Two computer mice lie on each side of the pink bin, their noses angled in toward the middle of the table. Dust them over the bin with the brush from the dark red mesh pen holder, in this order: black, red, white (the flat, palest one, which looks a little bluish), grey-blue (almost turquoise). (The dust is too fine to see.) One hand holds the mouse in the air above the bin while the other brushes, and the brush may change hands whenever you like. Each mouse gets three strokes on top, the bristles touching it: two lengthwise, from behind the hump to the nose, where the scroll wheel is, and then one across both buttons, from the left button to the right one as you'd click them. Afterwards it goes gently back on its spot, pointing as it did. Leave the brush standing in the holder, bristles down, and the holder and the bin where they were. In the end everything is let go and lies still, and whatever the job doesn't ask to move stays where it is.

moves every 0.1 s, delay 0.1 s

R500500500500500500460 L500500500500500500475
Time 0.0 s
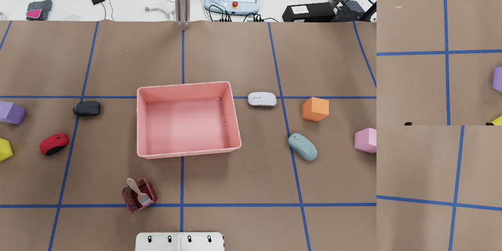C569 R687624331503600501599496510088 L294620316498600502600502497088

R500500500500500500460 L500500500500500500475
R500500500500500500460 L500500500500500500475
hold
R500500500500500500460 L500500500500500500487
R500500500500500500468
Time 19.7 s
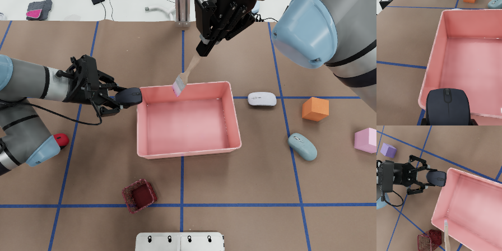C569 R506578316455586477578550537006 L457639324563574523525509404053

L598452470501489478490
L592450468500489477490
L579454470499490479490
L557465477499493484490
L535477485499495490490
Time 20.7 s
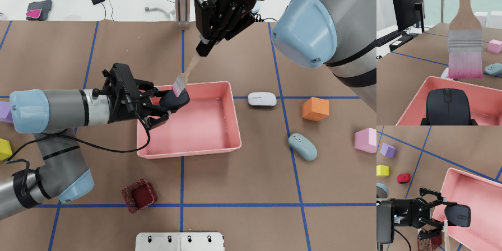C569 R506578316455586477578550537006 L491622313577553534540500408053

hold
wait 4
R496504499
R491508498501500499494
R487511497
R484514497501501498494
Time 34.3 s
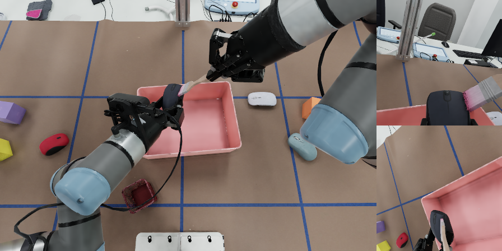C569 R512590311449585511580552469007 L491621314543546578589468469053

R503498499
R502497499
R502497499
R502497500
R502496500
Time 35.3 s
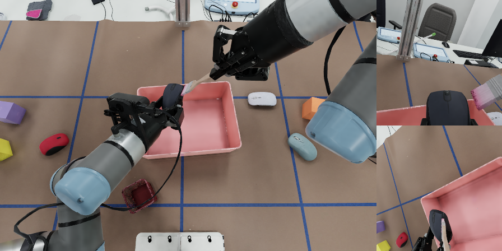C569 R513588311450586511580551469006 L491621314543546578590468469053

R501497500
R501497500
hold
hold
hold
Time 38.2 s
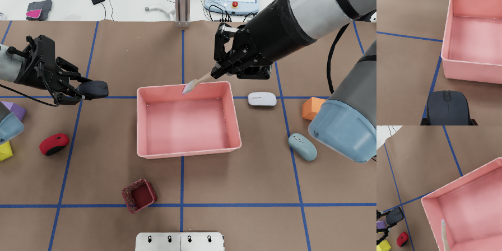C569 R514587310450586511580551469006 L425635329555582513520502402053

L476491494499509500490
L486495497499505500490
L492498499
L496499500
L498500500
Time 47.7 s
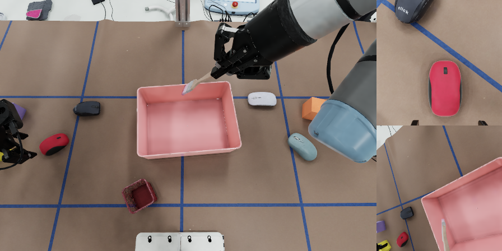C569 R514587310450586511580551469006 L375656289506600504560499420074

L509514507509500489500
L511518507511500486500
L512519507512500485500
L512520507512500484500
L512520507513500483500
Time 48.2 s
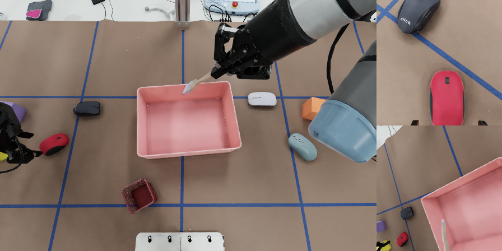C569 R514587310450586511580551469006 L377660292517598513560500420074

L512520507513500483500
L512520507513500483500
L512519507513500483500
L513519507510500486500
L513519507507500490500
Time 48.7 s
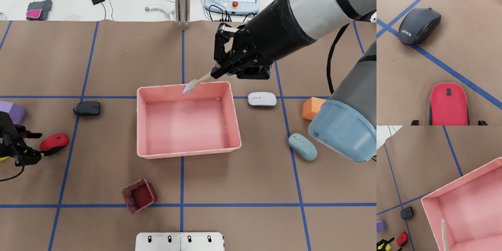C569 R514587310450586511580551469006 L380666294534591526560500420074

R497502502501493500494 L510515505504500494500
R494503503501486499494 L508510503502500496500
R492504505501479499494 L506506501
R490502507502475499494 L504503500
R490503508502472499494 L503501500500501499460
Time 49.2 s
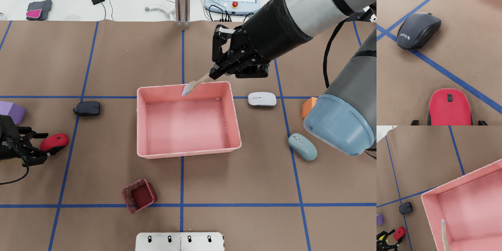C569 R513588311449586507583551477006 L382670296540587530560500420074

R490503508502471499494 L502500499500501500460
R489503509502471499494 L502500499500501500460
R489503509501471498494
R489503509501471498494 L502497499500500500460
R489502509501471498494 L502494499500500500460
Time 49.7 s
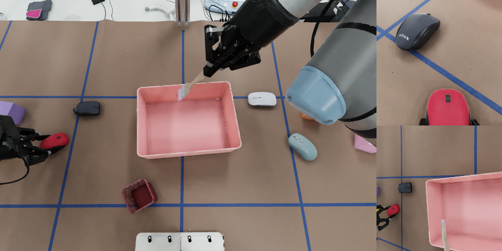C569 R510589313451587493587549503006 L383670296540587530560500420057

R490502508501471499494 L502488500500500500460
R490502508502471499494 L501484500500500500460
R492501507501477499494 L500486500
R494495505501484500494 L500484501
R497488503501491500494 L501483501
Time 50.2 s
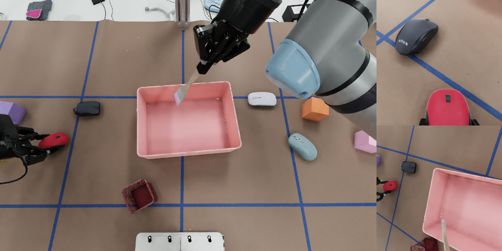C569 R507590315456588481583548528006 L384667295541586530560499420056

R498482502500496500494 L503481501
R499478502 L504480501
R499475501 L505479501
R499473501 L506479501
R500473501 L507479502
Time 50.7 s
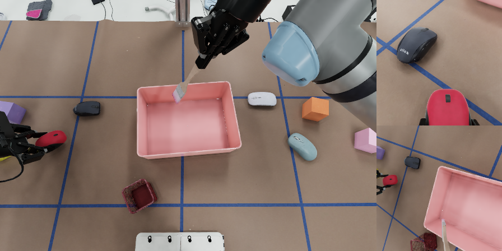C569 R506586316458588478582547533006 L385662296541586530560499420056

R500472501 L508479502
R500478500 L506484502
R499484500 L504489501
R499490500 L501493501
R499494500 L500496500
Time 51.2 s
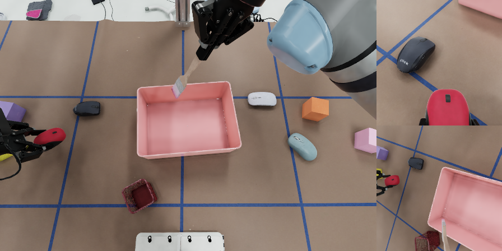C569 R506580316458588478582547533006 L387657296541586530560499420056

R500496501 L499498500
R500496501 L499498500
R500497501
R500498500
hold
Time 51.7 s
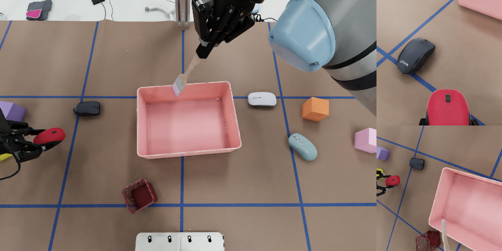C569 R506579316458588478582547533006 L387656296541586530560499420056

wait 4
L511500504501501499490
L543496515503503496490
L590489529506506491490
L642477541510510486490
L626479535509509487490
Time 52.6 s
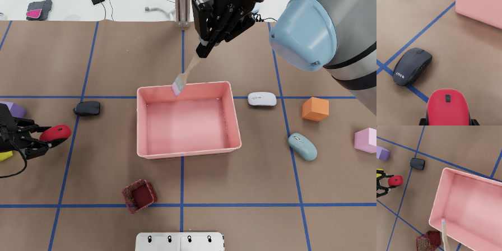C569 R506578316458588478582548533006 L396655299544584531558500419056

L597482525507507490490
L622471526508508487490
L656453527510510483490
L637458522509508485490
L605466515507506489490
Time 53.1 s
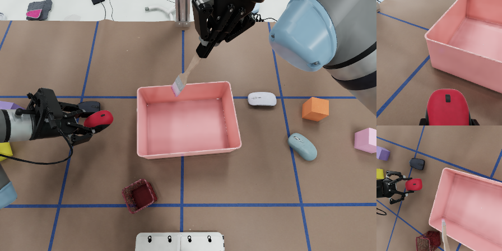C569 R506578316458588478582547533006 L434647309558574534550500414056

L621453512507507487490
L636440509508508485490
L616448506507506487490
L617442503507506486490
L593451501506505489490
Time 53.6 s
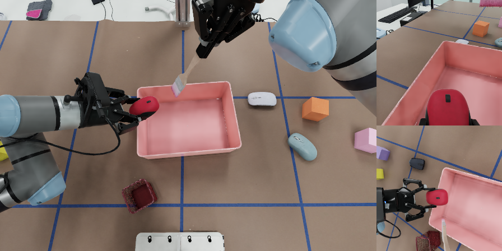C569 R506579316458588478582547533006 L472632313570562534544500410056

L566464499504504492490
L542477499502502495490
L523488499501501497490
L512495499
L507498499
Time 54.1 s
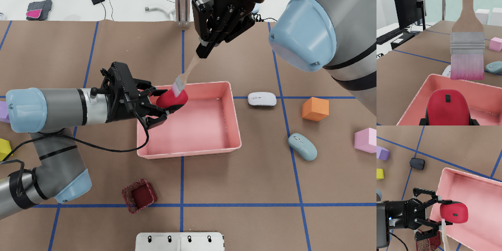C569 R506579316458588478582547533006 L490622313576555534541500409056

L504500499
L503500499
hold
hold
hold
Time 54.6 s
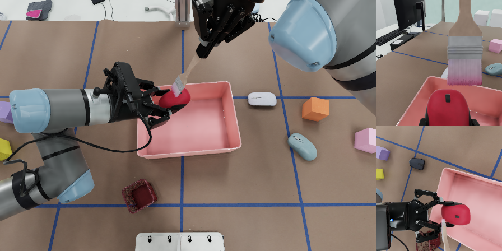C569 R506579316458588478582547533006 L492622313577554534541500409056

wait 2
R495504500
R491508499500499501494
R487512498
R483514497
R482515497
R485512497
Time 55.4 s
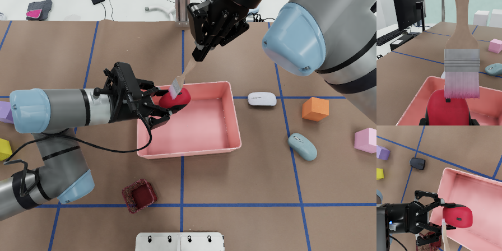C569 R504581315457588478581548533006 L492622313577554534541500409056

R486513498
R486515498
R486517498
R485519498
R485519498
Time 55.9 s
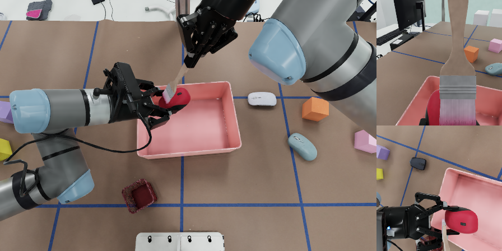C569 R500586315457588478581548534006 L492622313577555534541500409056

R486519498
R490520499
R495521500
R499522500
R502519501
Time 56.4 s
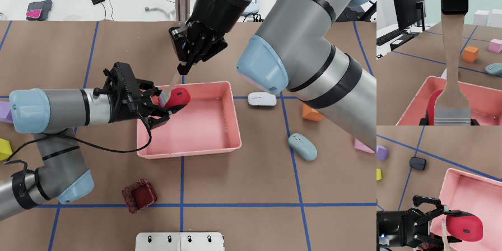C569 R496592315457588478581548534006 L492622313577554534541500409056

R506510502
R509500503
R512493505
R513489506
R516487508
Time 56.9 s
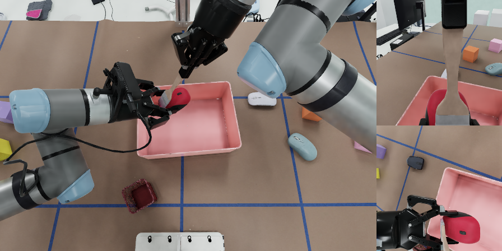C569 R498594315457587478581548534007 L491622313576555534541500409056

R519489509
R521490510
R521492509
R521493510
R522494510
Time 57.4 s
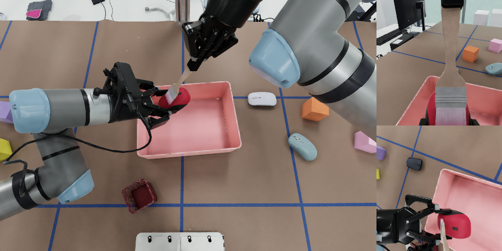C569 R502591317457587478581548534007 L492622313576555534541500409056

R523495510
R521496510
R522499510
R522502510
R523504510
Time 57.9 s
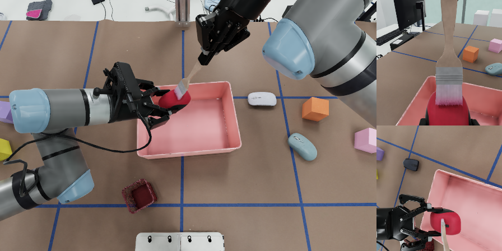C569 R508589320457587478581548534006 L492622313577555534541500409056

R522505510
R514499506
R506492503
R499486500
R494481497
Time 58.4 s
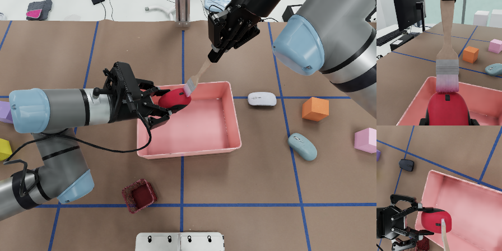C569 R514590322457588478581548534006 L492621313577554534541500409056

R490477496
R491480496
R488486495
R485492493
R482497492
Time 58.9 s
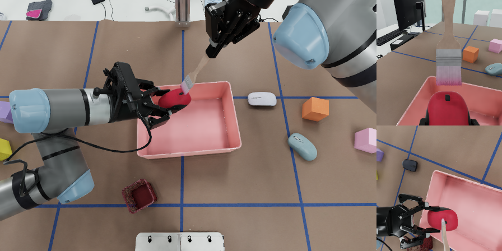C569 R511585321457588478581548533006 L492622313577554534541500409056

R479501490
R477502489
R476503489
R477506490
R478508490
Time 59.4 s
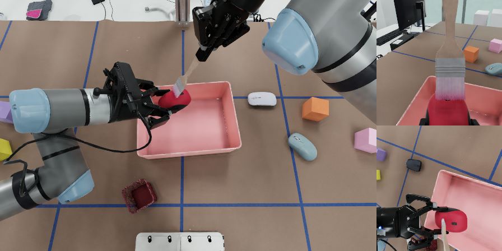C569 R506585319457588478581548534006 L492622313576555534541500409056

R479511491
R479512491
R479512491
R479513491
R482511492
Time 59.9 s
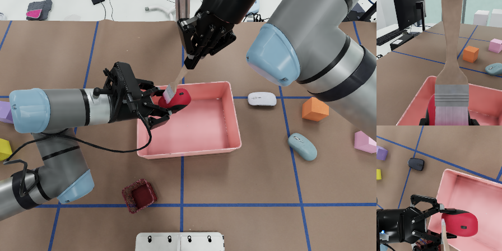C569 R500589316457588478581548534006 L492622313576555534541500409056

R488513495
R494516497
R499519499
R501519500
R506511502
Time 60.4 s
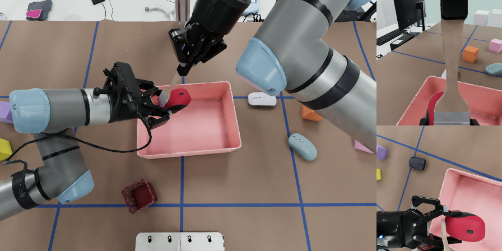C569 R496593315457588478581548534006 L492622313577555534541500409056

R509501504
R512493505
R514489506
R517488508
R519489509
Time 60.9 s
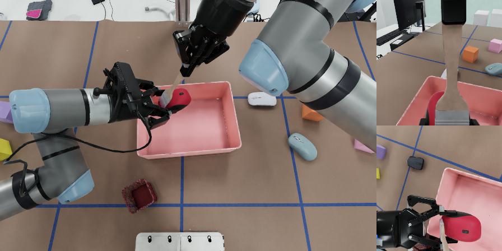C569 R498593315457587478581548534007 L492622313577555534541500409056

R521491510
R520492510
R521494510
R522495510
R523496510
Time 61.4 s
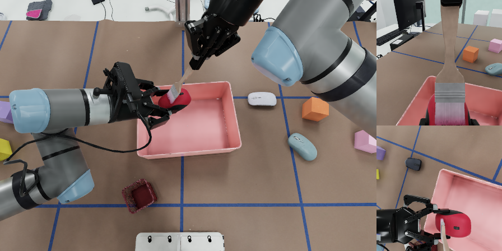C569 R504590318457587478581548534007 L492622313577555534541500409056

R522497509
R522500510
R522502509
R522504510
R522505509
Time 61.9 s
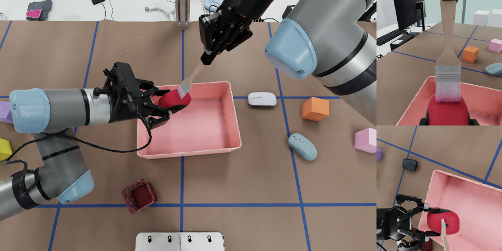C569 R510590321457588478581548534006 L492622313577554534541500409056

R518505508
R510498505
R503491502
R497485499
R494481497
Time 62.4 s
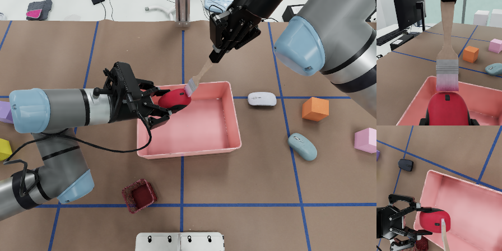C569 R514591322457588478581548534006 L492622313577554534541500409056

R491477496
R490476496
R490475496
R489475496
R492481496
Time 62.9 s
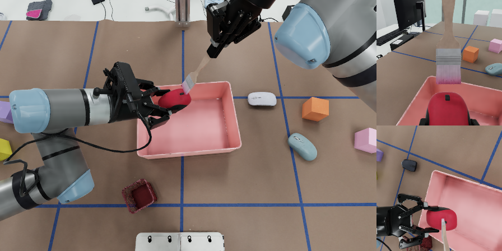C569 R512585321457588478581548533006 L492622313577554534541500409056

R494486497
R496491498
R498494499
R499496500
R499496500
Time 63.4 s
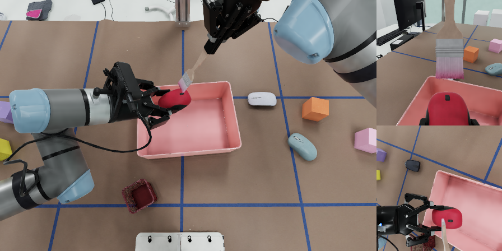C569 R510582321457588478581548533006 L492622313577554534541500409056

R499497500
R499498500
hold
hold
hold
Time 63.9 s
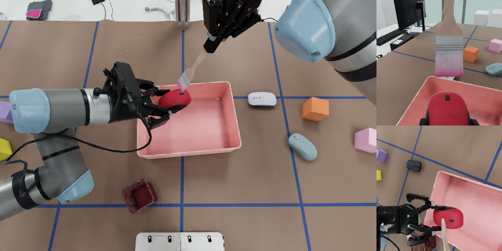C569 R510581321457588478581548534006 L492622313577554534541500409056

hold
R499504501499506501494 L499500500499493497490
R497506502498512501494 L499500500498487495490
R495510503497518501494 L499500501497480492490
R494514503496523501494 L498500501496476490490
R492516501496525501494 L498500501495473489490
R491517500496526501494 L498500501495472489490
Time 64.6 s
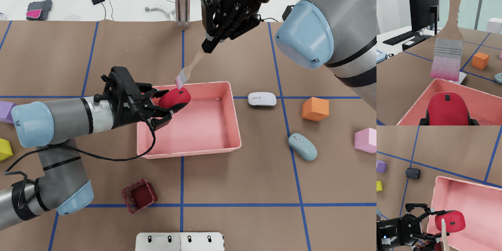C569 R509582321453587482584550522006 L492621313574551544553496415056

R489517498496527501494 L498500501495471488490
R488517496496527501494 L498500500495471488490
R487517495496527501494 L498500500496471488490
R487518493495527501494 L498501500496471489490
R487518492495527501494 L498500500496471489490
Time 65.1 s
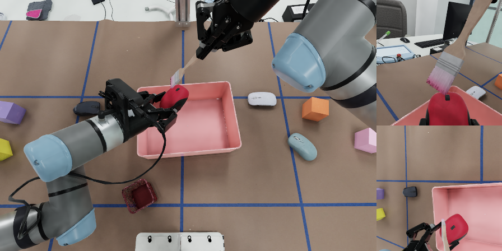C569 R505586321449586493586551497006 L491621314564545562574484435056

R486519490495527501494 L499499500496472489490
R490515492497520501494 L499499500497478491490
R492516490497518501494 L499499500497481492490
R495517489497517501494 L499499500497482492490
R496518488497517501494 L500500500497482492490
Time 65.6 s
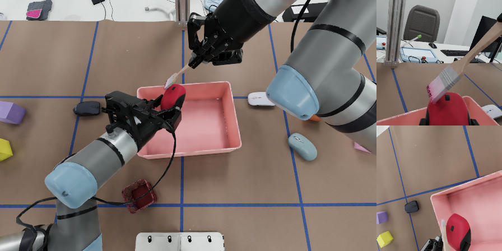C569 R502591319447585502582551474006 L491622314550542575586473457056

R502511489498513500494 L500500500498486494490
R507503490499509500494 L500500500499491496490
R512495492499505500494 L500499499499495498490
R512494494
R514495494
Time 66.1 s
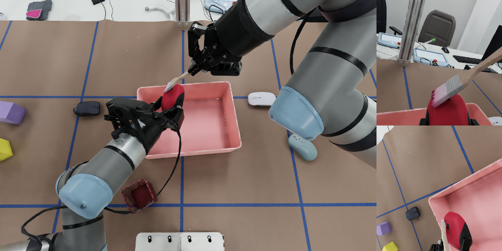C569 R502592316447585507577552463006 L490622314543542580589468469056

R516495495
R515497495
R515498495
R515499495
R515500495
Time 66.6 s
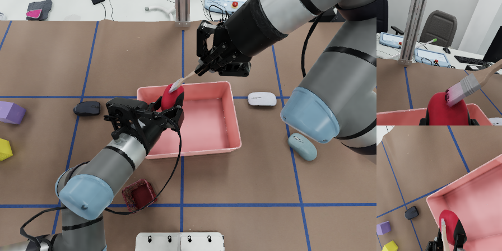C569 R506590314447584507577551463006 L490621314542542581590468470056

R513501496
R513502496
R512503497
R511503497
R511503497
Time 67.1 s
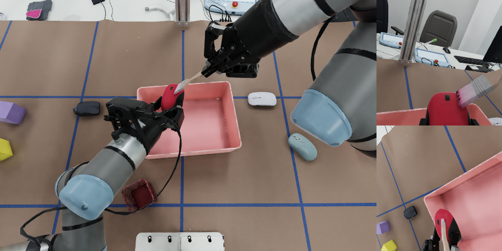C569 R509590313447584507577551463007 L490621314542542581590468470056

R510503497
R509503497
R507501498
R506499498
R505498499
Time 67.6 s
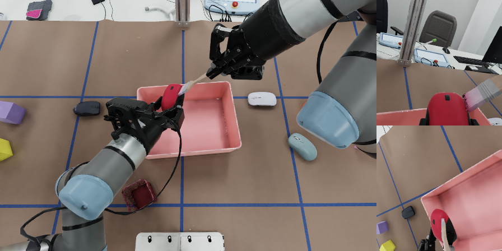C569 R512590312447585507577551462006 L491621314542542580590467470056

R504498499
R504498499
R503498500
R503498500
R503498500
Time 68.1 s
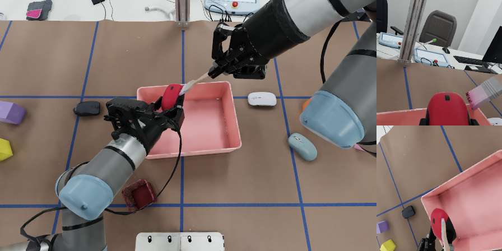C569 R513589312447585507577551462006 L491621314542542580590467470056

R503498500
R503497500
R503497500
R503497500
R503497500
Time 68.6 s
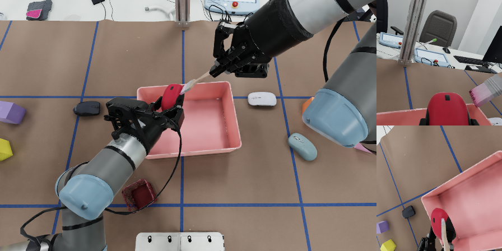C569 R513588312447585507577551462006 L490621314542542580590468470056

R503498499
R502499499
hold
hold
hold
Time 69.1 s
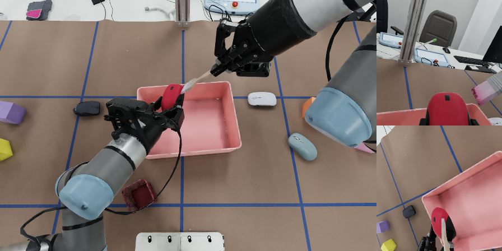C569 R514587312447585507577551462006 L490621314542542580590468470056

R502501500
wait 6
L495504502500501501490
L478515505500504504490
L453530508499509509490
L421545510498515514490
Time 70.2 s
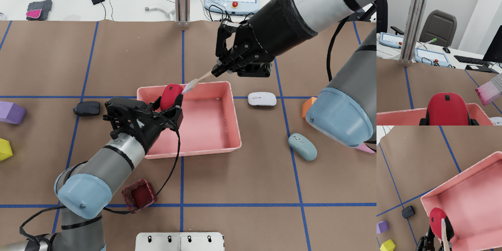C569 R514587312447585507577551462006 L489622314543542580590468469056

L389555509496521519490
L404545506497518516490
L383545500496522519490
L363542490496525520490
L387532489497520516490
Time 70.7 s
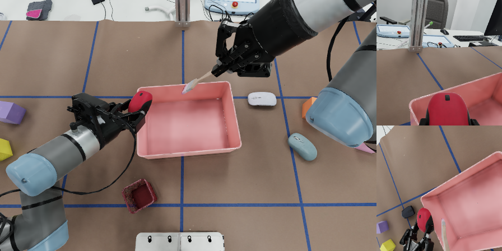C569 R514587312447585507577551462006 L461636317548552570587482454056

L368528478496524518490
L402518480497517513490
L386514469497521514490
L377508458496522514490
L401504463497518511490
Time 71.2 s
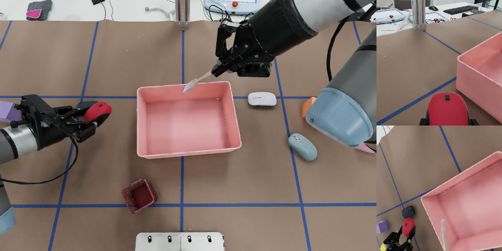C569 R514587312447585507577551462006 L426645312553563557576494436056

L398500456497519510490
L410497456497517509490
L426495461498515507490
L447496471498510505490
L468497482499507503490
